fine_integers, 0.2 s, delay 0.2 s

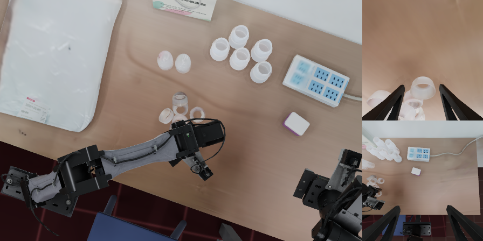R 280 -357 304, 48 1 -88, 0 -100 -1, 92. L 256 -24 22, -1 1 -100, -85 53 1, 69. Camera 208 -39 1412, 8 3 -100, 33 -94 0
28040,-35654,30357,-30374,40,-7769,9200,25626,-2354,2160,15184,-27439,-203,6897

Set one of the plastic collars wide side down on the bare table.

28039,-35651,30361,-30373,38,-7771,9200,25506,-2261,2135,15184,-27439,-203,3270
